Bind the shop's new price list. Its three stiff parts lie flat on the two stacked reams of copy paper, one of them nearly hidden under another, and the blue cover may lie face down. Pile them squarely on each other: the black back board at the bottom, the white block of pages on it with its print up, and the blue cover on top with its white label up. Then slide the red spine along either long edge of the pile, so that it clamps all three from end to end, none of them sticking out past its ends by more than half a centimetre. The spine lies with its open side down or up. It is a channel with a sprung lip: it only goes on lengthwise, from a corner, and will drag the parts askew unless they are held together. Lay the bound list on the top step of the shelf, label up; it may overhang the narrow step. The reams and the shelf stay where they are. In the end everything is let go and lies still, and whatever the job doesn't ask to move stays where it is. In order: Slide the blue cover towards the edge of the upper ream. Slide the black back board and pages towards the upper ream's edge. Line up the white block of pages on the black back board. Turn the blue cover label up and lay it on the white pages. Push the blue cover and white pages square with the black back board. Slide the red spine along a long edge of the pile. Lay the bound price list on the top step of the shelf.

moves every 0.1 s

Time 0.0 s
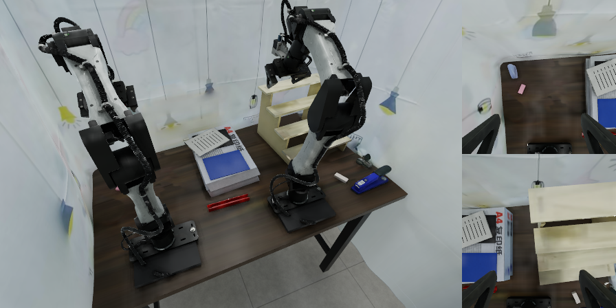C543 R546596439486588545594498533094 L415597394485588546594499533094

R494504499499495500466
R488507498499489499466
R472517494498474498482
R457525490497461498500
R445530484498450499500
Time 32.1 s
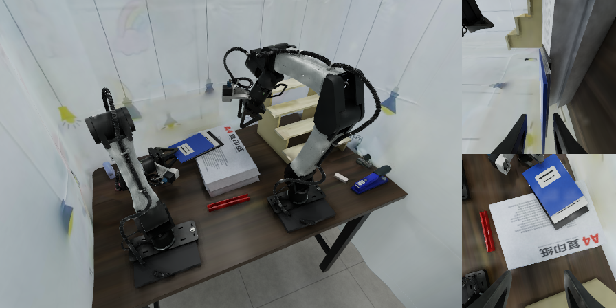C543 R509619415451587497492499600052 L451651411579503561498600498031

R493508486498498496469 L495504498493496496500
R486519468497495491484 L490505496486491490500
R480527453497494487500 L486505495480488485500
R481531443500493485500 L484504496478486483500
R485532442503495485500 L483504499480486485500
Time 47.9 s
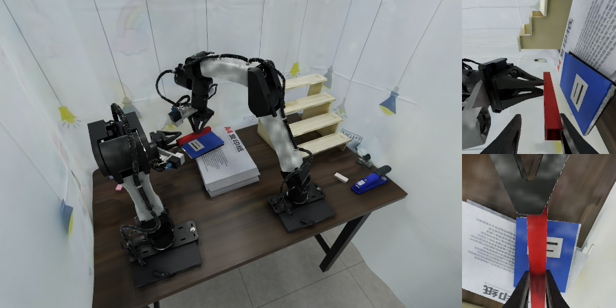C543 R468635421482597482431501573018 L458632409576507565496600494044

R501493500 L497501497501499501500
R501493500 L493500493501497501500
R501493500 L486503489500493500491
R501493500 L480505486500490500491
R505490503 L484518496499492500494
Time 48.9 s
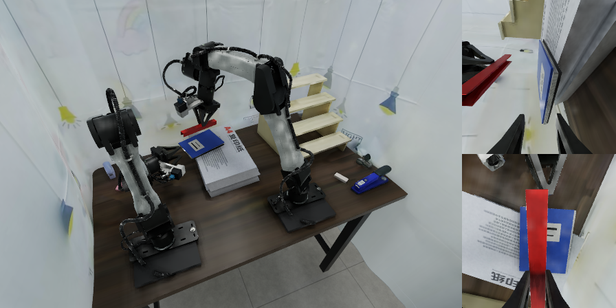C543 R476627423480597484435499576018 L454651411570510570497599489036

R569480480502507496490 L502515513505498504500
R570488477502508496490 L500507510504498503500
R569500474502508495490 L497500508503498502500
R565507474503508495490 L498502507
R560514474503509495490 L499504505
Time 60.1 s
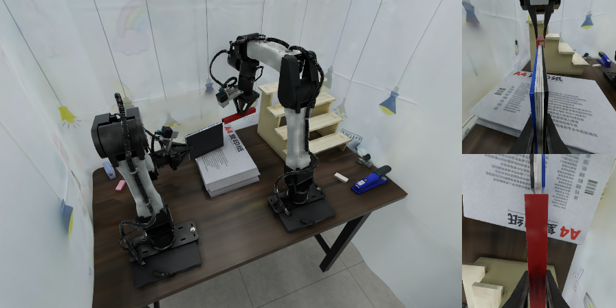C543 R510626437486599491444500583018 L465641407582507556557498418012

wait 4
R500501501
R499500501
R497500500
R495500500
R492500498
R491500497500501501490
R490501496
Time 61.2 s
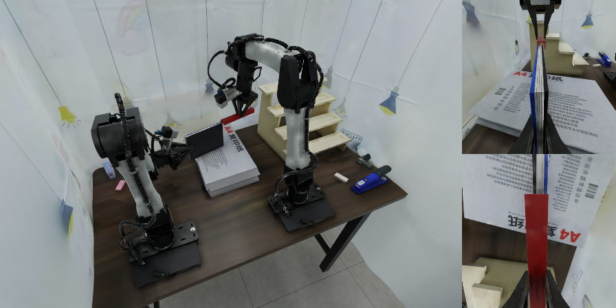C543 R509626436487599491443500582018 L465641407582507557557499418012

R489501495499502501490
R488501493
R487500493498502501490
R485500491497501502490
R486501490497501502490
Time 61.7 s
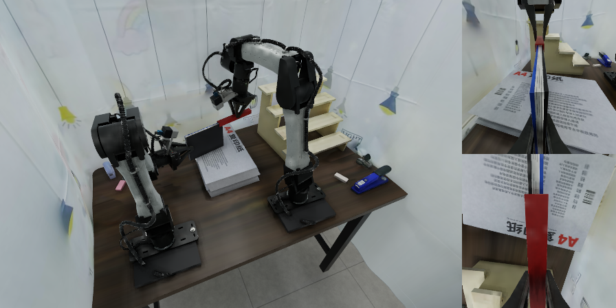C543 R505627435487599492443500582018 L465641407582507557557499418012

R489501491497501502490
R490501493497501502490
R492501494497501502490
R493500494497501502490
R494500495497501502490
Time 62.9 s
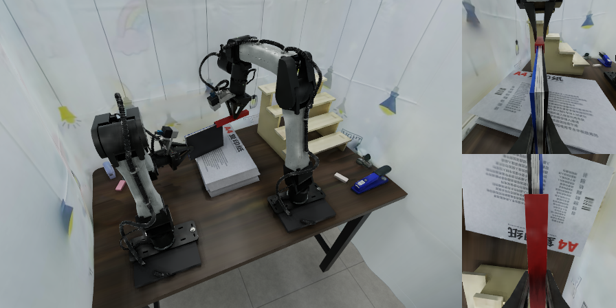C543 R503627433486599491444500583018 L465641407582507557557499418012

R498501498
hold
hold
hold
hold
hold
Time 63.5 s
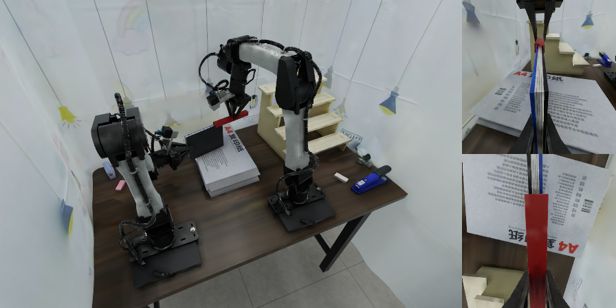C543 R503627433485598490445500583018 L465641407582507557557499418012

R499501500
R498501499
R492501496501499500490
R488501492
R481501488
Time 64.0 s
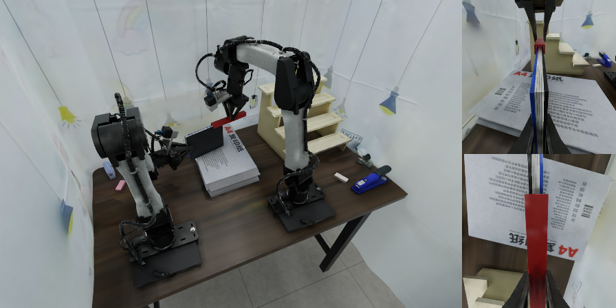C543 R500627431486598489444501583018 L465641407582507557557499418012

R478502486
R475502484
R473502484
R473502484
R472503484
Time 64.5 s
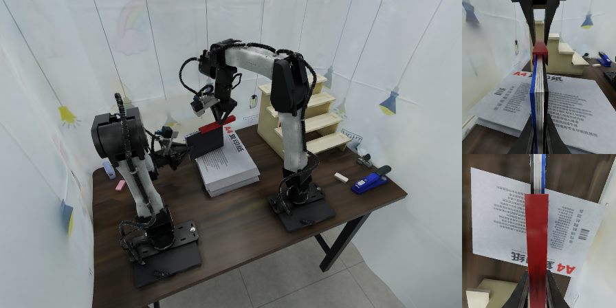C543 R489627423485598489443500582018 L465641407582507556557499418012

R473503485
R474503485
R477502488
R481502491
R487502495
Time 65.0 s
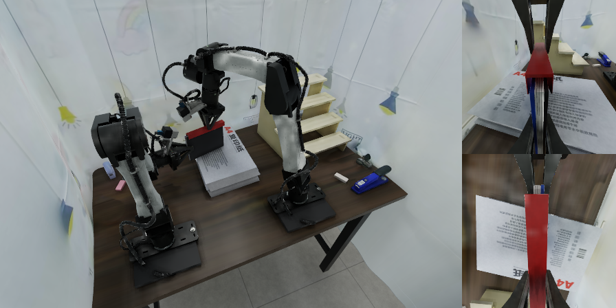C543 R479627416485598489443501582018 L465641407582507556557499418012

R492502498
R496502501
R497502503
R498502503
R498502503
R499502503
R499502503
R499502503
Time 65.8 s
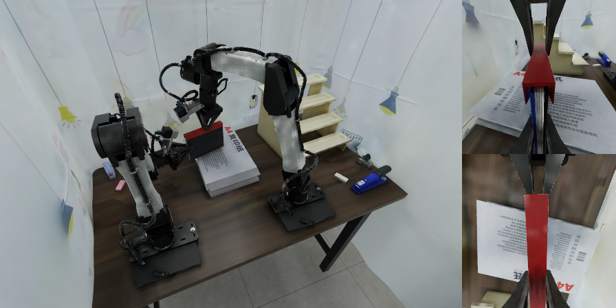C543 R478627415485598489444501583018 L465641407582507556557499418012

R499502503
R500502503
R500501503
R500501503
R501501503
R501501503
R500501503
R501501503
R501501503
R500501503
R500501502
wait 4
R500500501
R501500501
R502501502501500498490
R503501502501501497490
R503503502502501497490
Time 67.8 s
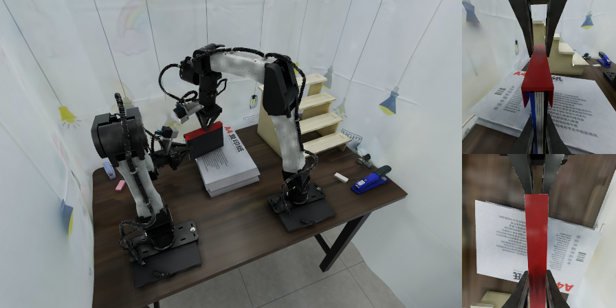C543 R477627416486598489444501583018 L465641407582507556557498418012

R503505502502501496490
R503505501502501497490
R503505501501501497490
R503505501501501497490
R503505501501501497490
R503505501
R503505501
R503505501501501497522
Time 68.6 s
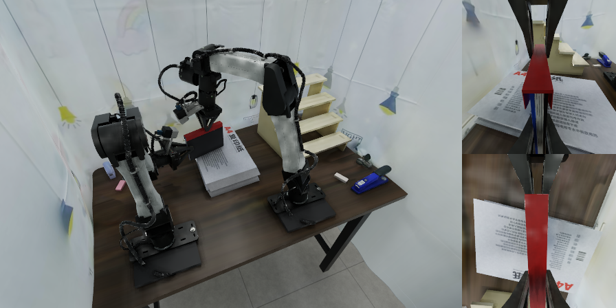C543 R478628416487599490444501583019 L465641407582507557557498418012

R503505501501501497522
R503505501501501498519
R500501498
R498497496
R498495496
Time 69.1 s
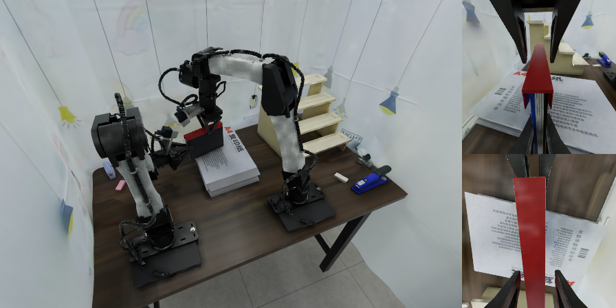C543 R479630417491599493445501583039 L465641407582507557557498418012

R498489497500499504500
R499482497500500505500
R510467504501506510510
R521452511501512515510
R542440518501524520506
R561435524499534522500
R574440518498540522500
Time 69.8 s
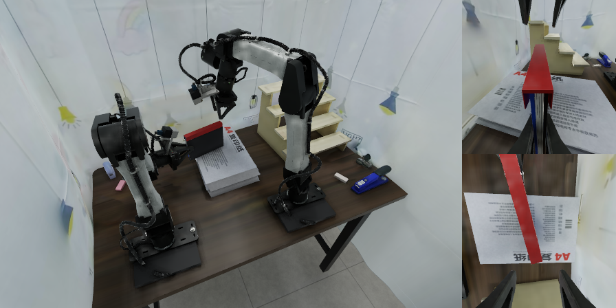C543 R493615426474596502469489595049 L465641407582507557557498418012

R575447510496541523500
R574454496496542524500
R573455488498544526500
R568458476501545527500 L500498500
R564459469503546529500 L499497500
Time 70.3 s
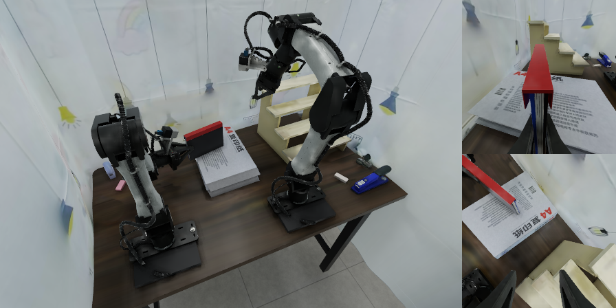C543 R527598428458586529535486593049 L465641407582507557557498418012

R552465460506546529500 L496485498
R543470457509546530500 L494472495
R525478458510539527500 L494459499506502505490
R515482464511534524500 L496451505513504509490
R501488477507519518500 L506456514521507516490
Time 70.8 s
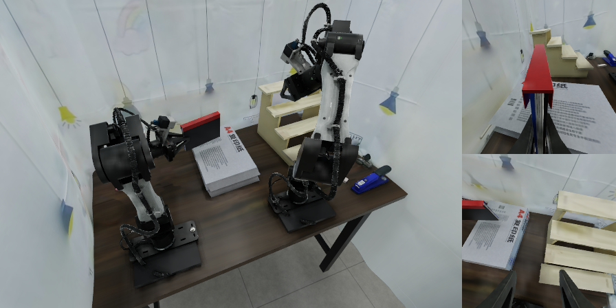C543 R547589412466567566585492552049 L463629409580508559558511419012

R495492488504509513500 L514463520528509521490
R492494496502501509500 L522465525535510525490
R491495497503499506500 L526461528541511527490
R492495497503498504500 L527458529544510528490
R493495497503498503500 L528457530546509528490
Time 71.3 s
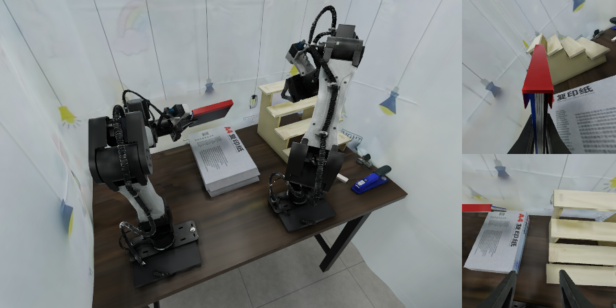C543 R547589411466566567588498547049 L471617418584510554540556428012

R494493497504498503500 L531454528548508527490
R494494497504498502500 L533453527549508526490
R496495498503498501500 L535452524548507524490
R498497499 L535450522548506522490
L528458516540504517490
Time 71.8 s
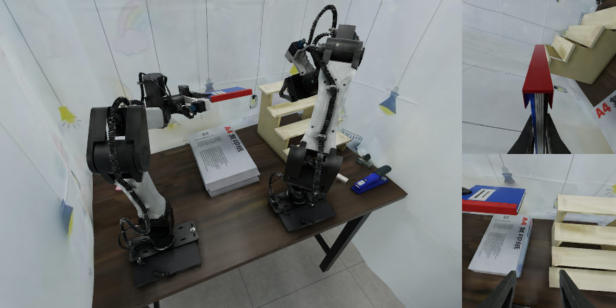C543 R545588410462562569588499548049 L486599427587506549507597475012

L521466512531503513490
L511477508520501508490
L505483506513501504490
L503487504508501502490
L503487503506501501490
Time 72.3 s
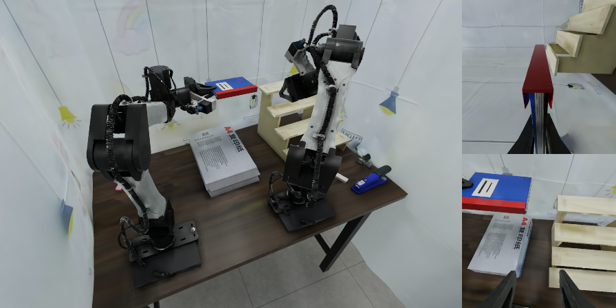C543 R545588410462562569587499549049 L489595429587506550497600493012

L503487503505502500490
L503486502504502500490
L503488501504502499490
L503491499503502499490
L503496498
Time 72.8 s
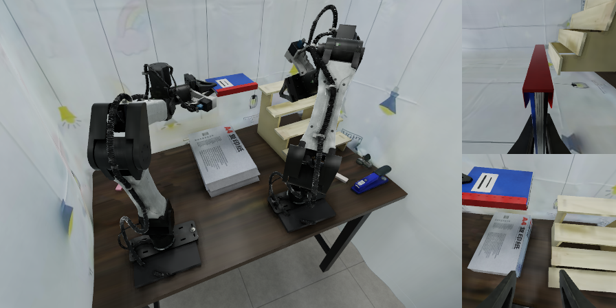C543 R545588410462562569587499549049 L490593430587504550497600496012

L502496499
L501496499
L501497499
L501497499
L500498499
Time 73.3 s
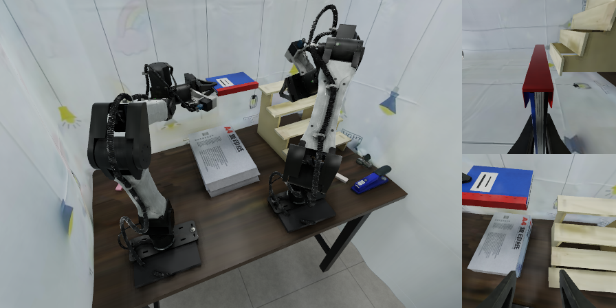C543 R545588410462562569587499549049 L490592430587503549497600498012

hold
hold
hold
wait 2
L505501505
L511502509
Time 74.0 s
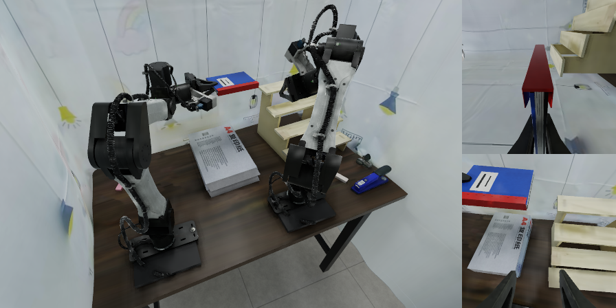C543 R545588410462562569587499549049 L491592430588503548498600498012

L525503520
L536505530
L543505540500496501490
L544505545500494501490
L544504548501493500490
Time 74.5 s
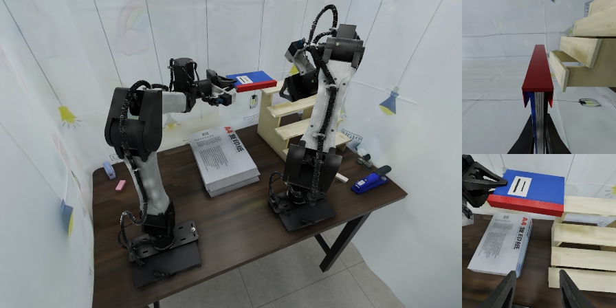C543 R545588410462562569587499549049 L509594441591504542497600497012

L543504548501492500490
L540507545500492500490
L537507543501493500490
L527512534500493500490
L519518526500493500490
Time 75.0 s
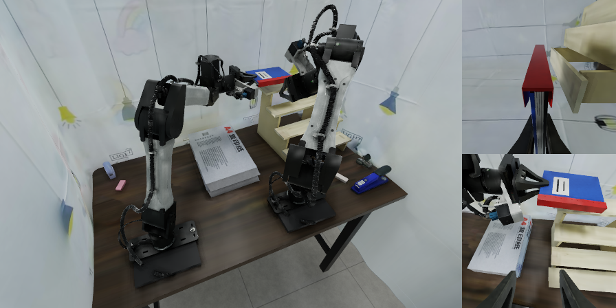C543 R545588410462562569587499549049 L527599455590504544497600497012

L511524518499494501490
L509523515501495500490
L506514512503495499490
L504506509504495499490
L501498507505496499490
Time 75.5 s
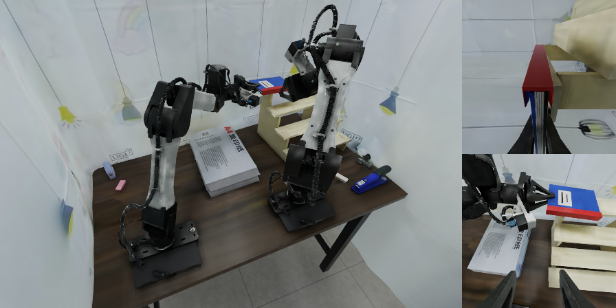C543 R545588410462562569587499549049 L530608459589507546496600494012

L500495505504496499490
L499496505504496499490
L499498505503496499490
L499498504503497499490
L499499504502497500490
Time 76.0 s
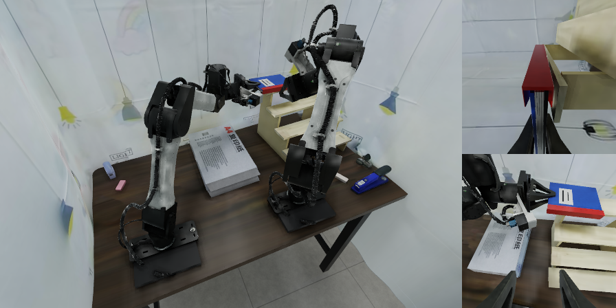C543 R545588410462562569587499549049 L530607459589505546497600496012

L499500503501497500490
L499501503
L500502502
L500502501
L500502500
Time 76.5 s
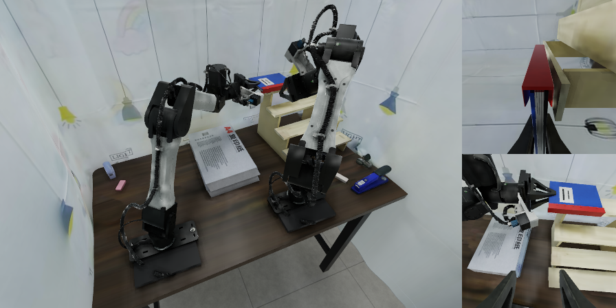C543 R545588410462562569587499549049 L530607460587504548497600497012

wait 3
L500502499501501500490
L500503498
L499506498502501498490
L498510498502500497490
L498514497
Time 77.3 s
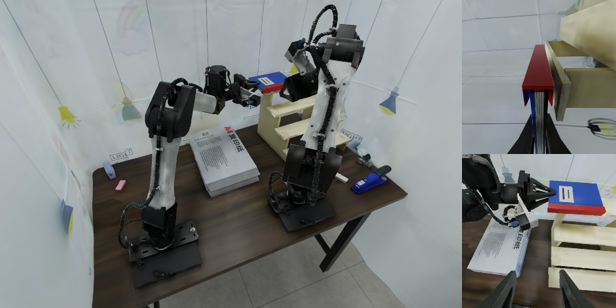C543 R545588410463562569587499549049 L530607460587501549499600500012

L498517498
L499512499
L499509499
L499506499500500499540
L499506498499500499540
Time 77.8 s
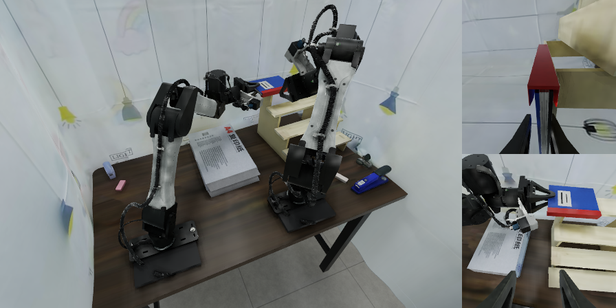C543 R545588410463562569587499549049 L530608460587498549500600503035

L499508498498501500533
L499514498495501501506
L499518499493501502500
L499519499492500502500
L499520499492500502500
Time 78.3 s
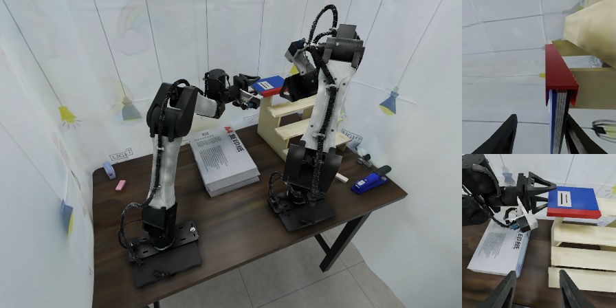C543 R545588410463562569587499549049 L530606459587495549502600506054

L499518500493500502500
L496514498494500502500
L493508497496500501500
L485505492
L479496488
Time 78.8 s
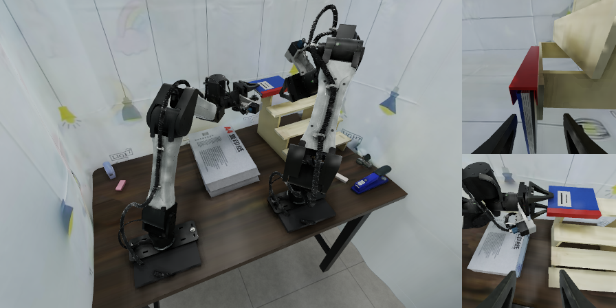C543 R545588410463562569587499549049 L529615458587502549499600497054

L469485483
L461472479504501499500
L455469475505501499500
L454463472506502499500
L465462473507503498500
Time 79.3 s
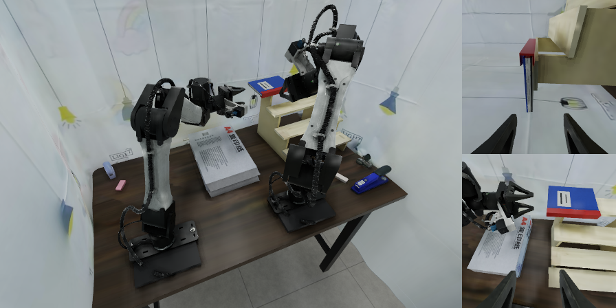C543 R545588410463562569587499549049 L513614452586504551499600494054

L474465477507504498500
L487473483506504499500
L494479488505503499500
L497480491505502499500
L497479492506502499500
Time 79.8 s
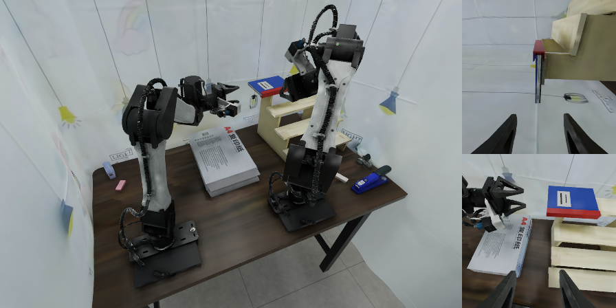C543 R545588410463562569587499549049 L509611449587503549500600495054

L497479492506502499500
L497479492506502499500
L496481494505501499500
L497486496504501500500
L498493499
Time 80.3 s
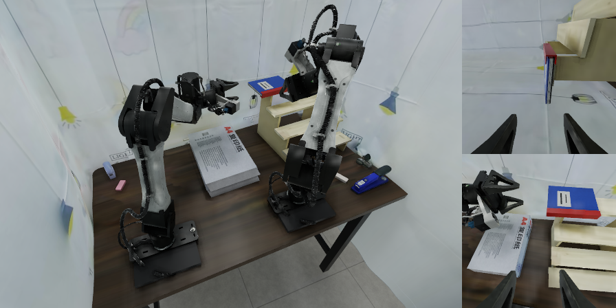C543 R545588410463562569587499549049 L509606447588500548501600499054

hold
hold
hold
hold
hold
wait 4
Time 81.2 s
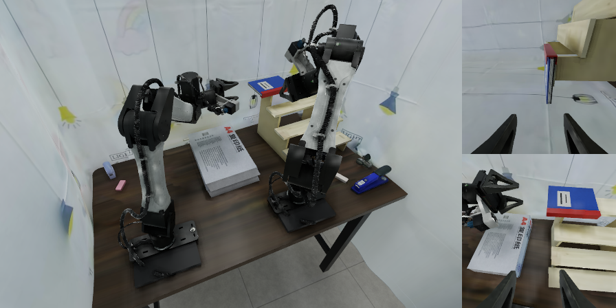C543 R545588410463562569587499549049 L508606446588500547500600500054

hold
hold
hold
hold
hold
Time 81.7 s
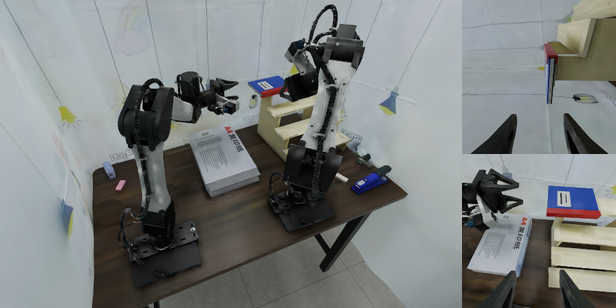C543 R545588410463562569587499549049 L508605446588500547500600500054

done
